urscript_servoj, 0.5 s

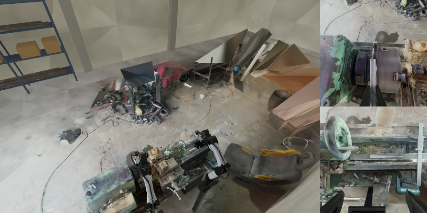R joints -13 77 99 -85 -6 -11, 273 -356 449, 47 1 -88, -1 -100 -1, 92. L joints -15 94 128 -86 -11 -13, 351 252 524, 64 4 -77, 4 -100 -2, 6. Camera -287 427 1765, 63 -38 -68, -51 -86 0
servoj([-0.2338, 1.3431, 1.7211, -1.4768, -0.1067, -0.1865]) # right
rq_move(0) # right
servoj([-0.2602, 1.6398, 2.2315, -1.5002, -0.1971, -0.2196]) # left
rq_move(239) # left

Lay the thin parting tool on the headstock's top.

servoj([0.0399, 1.5473, 2.1399, -1.4439, -0.0199, 0.0715]) # left
rq_move(255) # left
